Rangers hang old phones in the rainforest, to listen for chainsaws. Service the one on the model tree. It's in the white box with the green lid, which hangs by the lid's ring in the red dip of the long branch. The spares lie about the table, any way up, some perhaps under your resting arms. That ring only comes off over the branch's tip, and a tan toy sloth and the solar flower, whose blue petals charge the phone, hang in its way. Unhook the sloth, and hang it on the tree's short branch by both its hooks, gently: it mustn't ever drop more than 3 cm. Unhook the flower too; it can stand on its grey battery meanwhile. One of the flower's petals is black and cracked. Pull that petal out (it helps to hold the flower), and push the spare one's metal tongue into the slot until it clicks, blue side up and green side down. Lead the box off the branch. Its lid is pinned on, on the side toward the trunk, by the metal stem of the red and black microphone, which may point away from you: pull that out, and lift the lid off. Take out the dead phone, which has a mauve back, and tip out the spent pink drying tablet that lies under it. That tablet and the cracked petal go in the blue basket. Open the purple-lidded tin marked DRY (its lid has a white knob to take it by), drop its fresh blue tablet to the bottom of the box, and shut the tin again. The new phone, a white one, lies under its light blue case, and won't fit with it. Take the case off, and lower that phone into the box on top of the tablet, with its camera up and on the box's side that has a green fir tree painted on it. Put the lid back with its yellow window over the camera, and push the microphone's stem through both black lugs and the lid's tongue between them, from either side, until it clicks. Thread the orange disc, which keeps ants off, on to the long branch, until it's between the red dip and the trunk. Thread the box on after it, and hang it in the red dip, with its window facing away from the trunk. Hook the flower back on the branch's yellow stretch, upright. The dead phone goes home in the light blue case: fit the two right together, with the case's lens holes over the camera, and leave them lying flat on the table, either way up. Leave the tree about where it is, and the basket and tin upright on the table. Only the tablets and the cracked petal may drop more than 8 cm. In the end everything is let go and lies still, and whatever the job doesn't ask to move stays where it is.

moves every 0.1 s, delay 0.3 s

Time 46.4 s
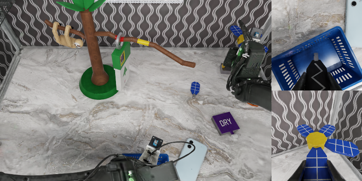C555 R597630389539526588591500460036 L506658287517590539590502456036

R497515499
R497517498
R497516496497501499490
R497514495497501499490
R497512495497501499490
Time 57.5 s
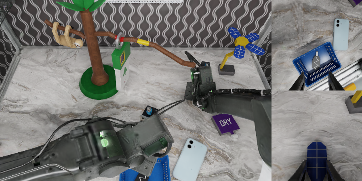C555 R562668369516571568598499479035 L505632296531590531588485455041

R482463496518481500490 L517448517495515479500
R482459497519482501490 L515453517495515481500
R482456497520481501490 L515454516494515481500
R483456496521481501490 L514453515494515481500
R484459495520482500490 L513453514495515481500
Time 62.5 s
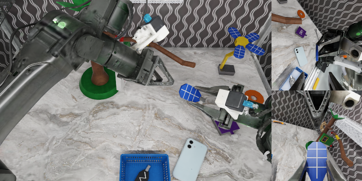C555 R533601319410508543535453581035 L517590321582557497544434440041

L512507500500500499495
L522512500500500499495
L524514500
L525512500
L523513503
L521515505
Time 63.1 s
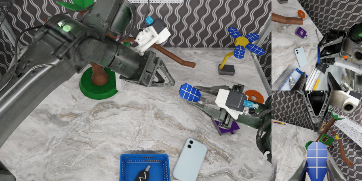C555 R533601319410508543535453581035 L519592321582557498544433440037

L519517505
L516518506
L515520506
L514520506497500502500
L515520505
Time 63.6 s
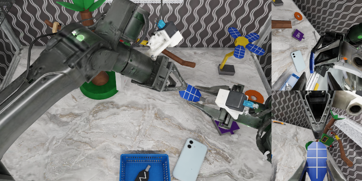C555 R533601319410508543535453581035 L525592319584555499543434438037

L515521504497500502500
L515521504
L513519504
L510516504
L508516505
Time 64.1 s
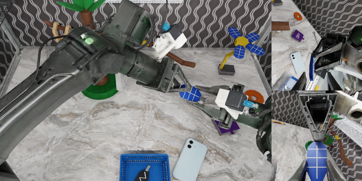C555 R533601319410508544535453581035 L528594320584555499543433439037

L507515504
L507516504
L507516504
L506514503
L504509502
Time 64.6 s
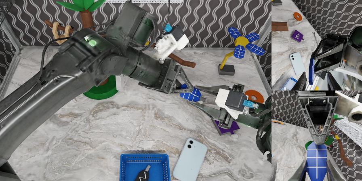C555 R533601319410508544535453581035 L529595320584555499543433439037

L502503500
hold
L500498499
L500498499
hold
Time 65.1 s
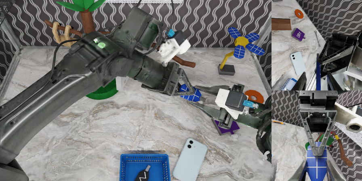C555 R533601319410508544535453581035 L531599321582556498544433441037

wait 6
L499498500501500499463
L499498500501500499463
L499498500501500499484
L499499500501500500495
L499499500501500500495
L498499500501500500495
hold
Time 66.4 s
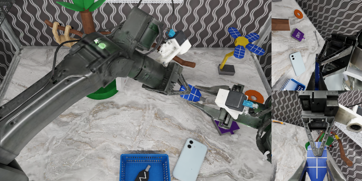C555 R533601319410508544535453581035 L531599321583556497544433440006

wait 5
R500500499499500500526
R500500499499500500526
R500500499499500500523
L500497498
L500497498
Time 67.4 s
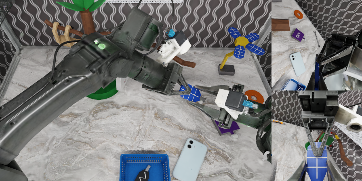C555 R533601319410508544535453581047 L531599321583556498544433440006

L500497498
L500497498
R513498494 L500497498
R527497488 L501496499
R528496487 L501497499
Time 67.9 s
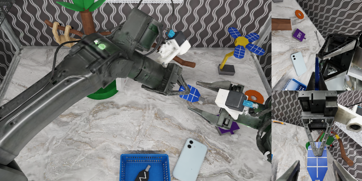C555 R533601319410509544535454582059 L531600321582557498544434440006

R528495489500504501500 L501497499
R528495494497508503500 L501497500
R530493503496515505500 L501497500
R526494509494518507500 L501497500
R522497514492520509500 L501498499
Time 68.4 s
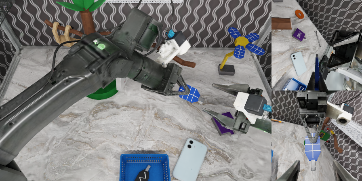C555 R543600317413508549541454579059 L531600321582557498544434440006

R525499520492524509500
R528498523493527509500
R530497525494528509500
R531499527494529508500
R531500528494529508500
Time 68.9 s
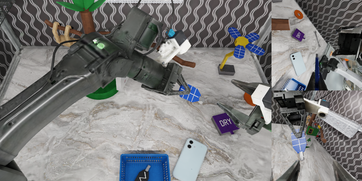C555 R552596319426506567560462570059 L531599321583556498544433440006

R531503529494529508500
R530504530495529508500
R531508532495529508500
R532510534496530508500
R532515538497530507500
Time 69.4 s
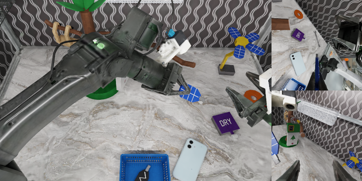C555 R561596327450506586583474550059 L531599320583556498544433440006

R532517539498530507500
R526511529501524505500
R526509527503523504500
R525506529505523504500
R521506529505520504500
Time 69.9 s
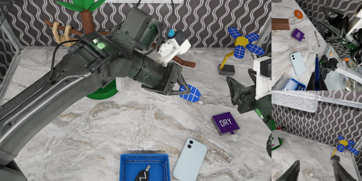C555 R569606340477516596596487525059 L531599320583556498544433440006

R522511530504521504500
R523508530505522504500
R520503528506520504500
R521502530506521504500
R521495531508521504500
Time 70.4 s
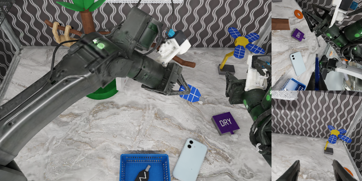C555 R576616350500522598600491503059 L531599320583556498544433440006

R520489532509520504500
R518490528509518504500
R516489523509516503500
R513489520509514503500
R510490518508511502500
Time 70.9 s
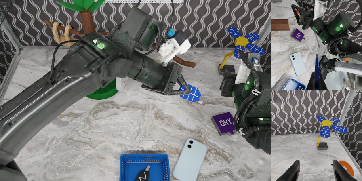C555 R582627360520529594598494481059 L531599321583556498544433440006

R508488515508509502500
R507487513508508502500
R506487513508507501500
R505488513507507501500
R504490513507506501500
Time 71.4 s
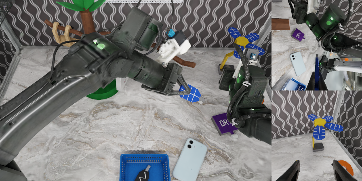C555 R586630365531529590595496468059 L531599321583556498544433440006

R504490513506506501500
R503490510506505501500
R502488509506504500500
R501488506506503500500
R501489506506502500500
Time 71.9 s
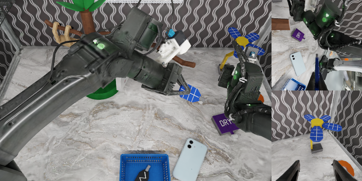C555 R587631368536530588593498463059 L531599321583556498544433440006

R501489506506502500500
R500489506506502500500
R500489506505501500500
R500490504504501500500
R501493502503500500500
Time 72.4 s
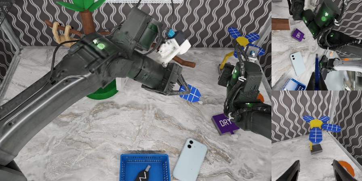C555 R588631368538529588592499461059 L531599321583556498544433440006

R501498501
R500501500
R500502499
R500503499
R500503499
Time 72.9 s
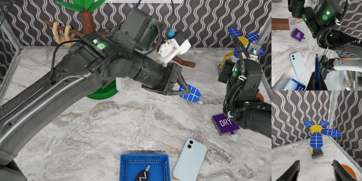C555 R587627370539524589592501460059 L531599321583556498544433440006

R500503499
R500503499
R500503499
R500503499
R500503499
R505507512
R511511526
R509508525
R512502527
R511494525504500499500
R510492525504500499500
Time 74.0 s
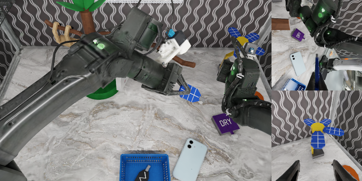C555 R588632373538527588592500461059 L531599321583556498544433440006

R510494523504500499500
R509495519503499500500
R509494518503499500500
R508493515503500500500
R507494513
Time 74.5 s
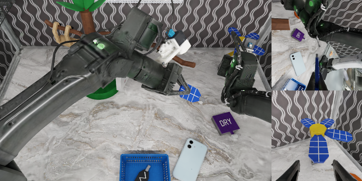C555 R592634382538527588592499460059 L531599321583556498544433440006

R506495512
R506496511
R507496511
R507496511
R506495509
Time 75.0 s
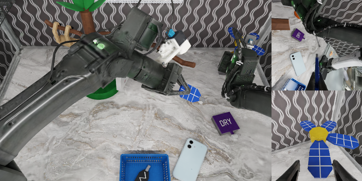C555 R593635386538527589592500461059 L531599321583556498544433440006

R505495506
R504494504
R504494504
R504494504
R504494504
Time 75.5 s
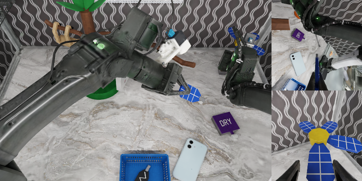C555 R594635388538527589592501460059 L531599321583556498544433440006

R504494503
R502497502
R501498501
hold
hold
R500499500501500500460
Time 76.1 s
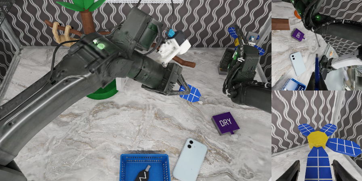C555 R595634389538526589592500460059 L531599321583556498544433440006

R500499500501500500460
R500499500500500500460
R500500500500500500465
R500500500500500500465
R500500500500500500465
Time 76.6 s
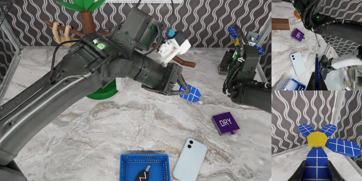C555 R595634389538525589592501460036 L531599321583556498544433440006

R500488500
R500476500
R500465500
R500455499
R500449497503500499490
R500443495505500499490
R500445496508500499490
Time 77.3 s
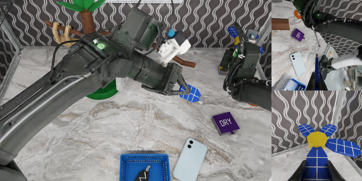C555 R595633390538528588592499461036 L531599321583556498544433440006

R501446497510500499490
R501450498511501499490
R501452499511501499490
R501451499512501499490
R501450499513501499490
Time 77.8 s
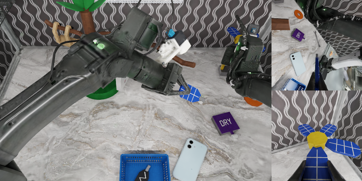C555 R595631390537534586592497462036 L531599321583556498544433440006

R502452500512501499490
R501460500511501500490
R502475501507501500490
R501493500503501500490
R501506500
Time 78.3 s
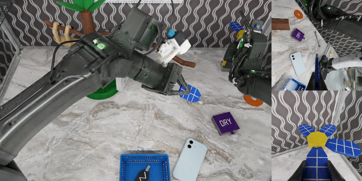C555 R595623389537529588592498462036 L531599321583556498544433440006

R501510500
R501510500
R500510500
R500509500
R500509500
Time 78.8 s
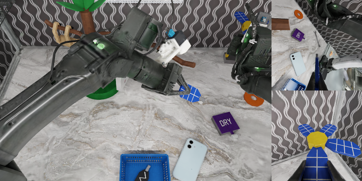C555 R595616390538524589592500461036 L531599321583556498544433440006

R500509500
R500509500
R500509500
R500509501 L497503503497495495495
R500508501 L494507505494489490495
R500506501 L492508507492484485495
R500502500 L494499513493481481495
R489502490502495500490 L497490519496482479495
R478504480504491500490 L499486521497483480495
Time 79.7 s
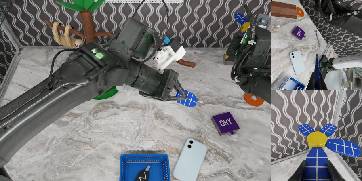C555 R595618390538525589592500461036 L529604319584555499545429446006

R467504471505487500490 L500487520497484482495
R471488478507488500490 L501487517499487486495
R465470481513486500490 L499489516498487487495
R461461481516484500490 L497490516498487486495
R457467474516483500490 L494494515497486486495
